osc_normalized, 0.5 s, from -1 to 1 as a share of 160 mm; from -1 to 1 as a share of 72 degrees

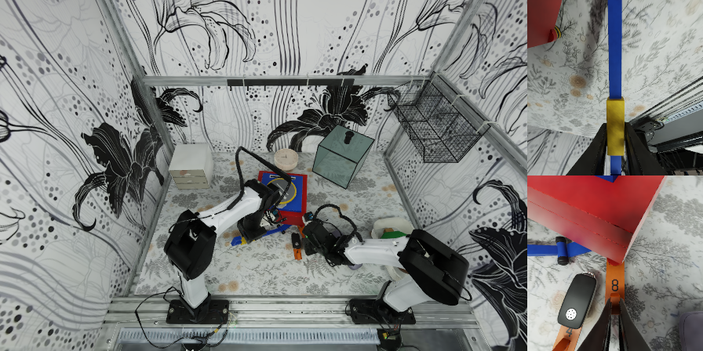R 252 -92 29, 58 19 -79, 33 -94 1, 12. L 213 147 118, -14 21 -97, -83 -56 0, 20. Camera -137 80 901, 63 1 -77, 0 -100 -1

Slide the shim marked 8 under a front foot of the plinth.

[0.000, 0.000, 0.000, 0.000, 0.000, 0.000, 1.00, 0.002, -0.002, -0.003, 0.000, 0.000, 0.000, 0.92]
